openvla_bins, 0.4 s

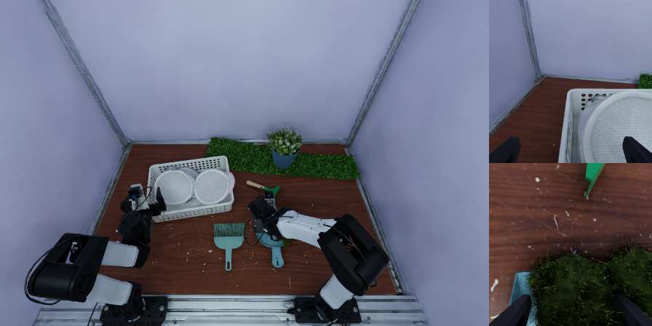R 101 229 918, 9 18 98, 100 -4 -9, 78. L -367 110 875, -22 -71 67, 98 -15 15, 93. Camera 884, -1 -64 -77

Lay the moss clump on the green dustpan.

128 113 111 127 128 128 213 128 128 128 128 128 128 255
